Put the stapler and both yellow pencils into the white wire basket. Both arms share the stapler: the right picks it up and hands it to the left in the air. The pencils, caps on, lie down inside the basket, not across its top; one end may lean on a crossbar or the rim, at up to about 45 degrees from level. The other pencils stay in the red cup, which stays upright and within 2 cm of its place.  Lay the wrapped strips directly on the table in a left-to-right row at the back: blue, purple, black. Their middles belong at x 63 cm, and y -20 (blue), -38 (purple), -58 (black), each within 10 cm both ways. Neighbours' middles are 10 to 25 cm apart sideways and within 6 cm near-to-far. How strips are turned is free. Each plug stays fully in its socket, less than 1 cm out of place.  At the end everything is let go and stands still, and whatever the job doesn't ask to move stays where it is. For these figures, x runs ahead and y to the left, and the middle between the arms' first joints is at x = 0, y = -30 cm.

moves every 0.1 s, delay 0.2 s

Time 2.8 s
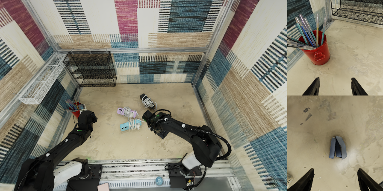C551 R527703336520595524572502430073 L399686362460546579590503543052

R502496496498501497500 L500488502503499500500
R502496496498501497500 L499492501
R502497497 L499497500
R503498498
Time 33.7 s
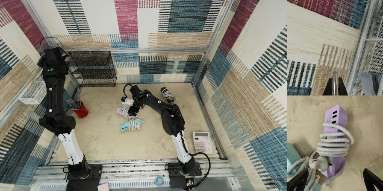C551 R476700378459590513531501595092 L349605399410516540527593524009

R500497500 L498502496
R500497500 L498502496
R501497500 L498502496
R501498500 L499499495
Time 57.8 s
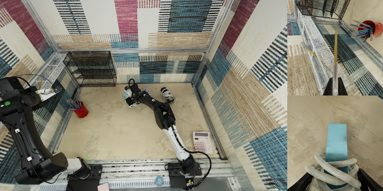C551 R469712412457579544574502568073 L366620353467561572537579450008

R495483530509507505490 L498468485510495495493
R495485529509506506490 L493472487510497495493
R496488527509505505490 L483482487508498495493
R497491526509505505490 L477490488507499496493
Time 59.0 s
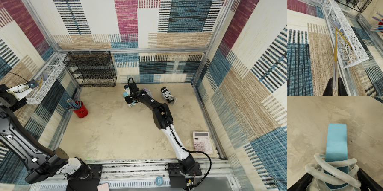C551 R467712415459579546577502564072 L357603342457548576544585471008

R500488502503501502490 L491503501502502499493
R499475504507502504490 L481506501503504498493
R500464503509503505490 L472511499502503498493
R500453503510503506490 L469515500501503498493
R501450508509504505490 L475519504497502498493
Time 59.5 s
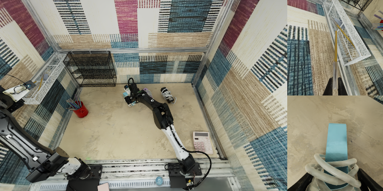C551 R468712415459578548577502564072 L353604340456548576545585473008

R501446515509504505490 L482520507494501498493
R498446528510505507490 L492519512493501499493
R495446539512505508490 L497518513492501500493
R492456543514505510490 L501518512492501500493
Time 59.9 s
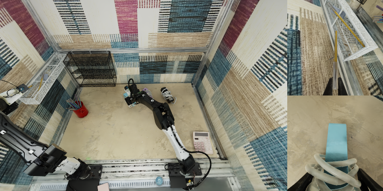C551 R469711413461579547578501563072 L344610339457552574548582470008

R495470536513505509490 L499522509491500499493
R499483525510504507490 L498523505492500499493
R500484524510504507490 L500524503493500499493
R499483525511503508490 L501518502495500499493
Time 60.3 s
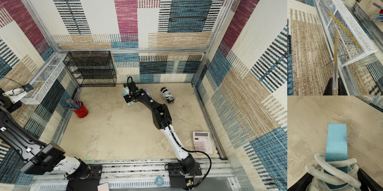C551 R466711417461578549578501562072 L344613343458556571547581464008

R499491524510503507490 L502508502
R500500500500500500490 L500500500500500500493
R500500500
hold
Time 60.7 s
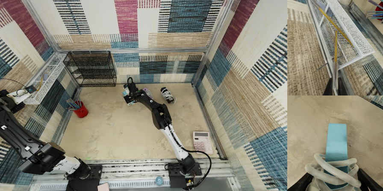C551 R466712418460577550579501562072 L343618344459560569548579461008

L502500501
R501500500500500500521 L502500502500501500520
R501499500500500500521 L502500501500501500520
R501499500500500500519 L502500501500500500516
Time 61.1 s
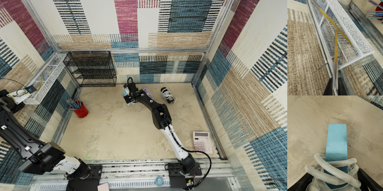C551 R466712418460577550579501562073 L343618344459560569548579461010

R498491506503500502500
R500480504503500502500 L507497493499501499500
R502471501502500502500 L513494485499501498500
R503459499503500502500 L518489480
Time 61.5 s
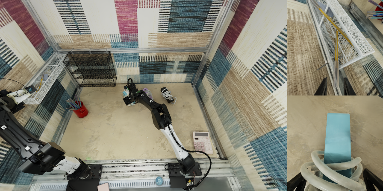C551 R467715416462580547579501562092 L343618344459560569548578461027

R503445499505500503500 L521487479
R501442503507500505500 L518490484
R501433501509501506500 L519489485
R500433499510501507500 L517490486
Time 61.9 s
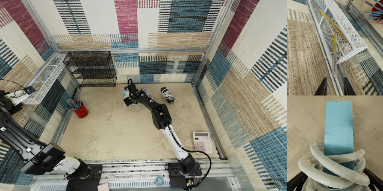C551 R469715413465583543579501562092 L346615340459561568548578460027

R501438496509501506500 L516490487
R500446496509501506500 L515492489
R499454497508501506500 L513495492500501499500
R500460497507501506500 L511497493
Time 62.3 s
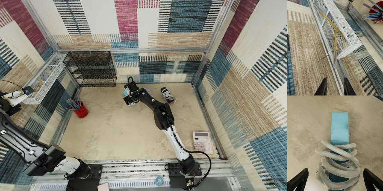C551 R470706410464582544578501562092 L349611336459560569548578460027

R500460500508501506500 L509496493
R499459501508501506500 L509494493
R498456502509501506500 L509494493501500501500
R497455502509501507500 L509496495
